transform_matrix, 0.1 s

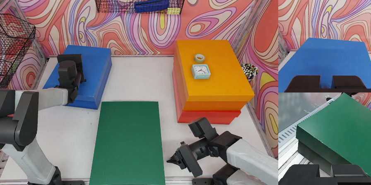R 96 -122 55, -20 80 -56, 82 45 35, 0. L 498 286 127, 95 13 -29, 11 -99 -7, 0. Camera -110 3 768, 60 -1 -80, -2 -100 1
right matrix: -0.532 0.822 -0.203 0.096 0.389 0.450 0.804 -0.122 0.752 0.349 -0.559 0.055; gripper: 0.000
left matrix: 0.296 0.113 0.948 0.498 -0.032 -0.991 0.128 0.286 0.955 -0.068 -0.290 0.127; gripper: 0.000

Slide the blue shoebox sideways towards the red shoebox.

right matrix: -0.533 0.821 -0.204 0.096 0.388 0.451 0.804 -0.122 0.752 0.349 -0.559 0.055
left matrix: 0.398 0.034 0.917 0.486 -0.017 -0.999 0.044 0.237 0.917 -0.033 -0.397 0.086
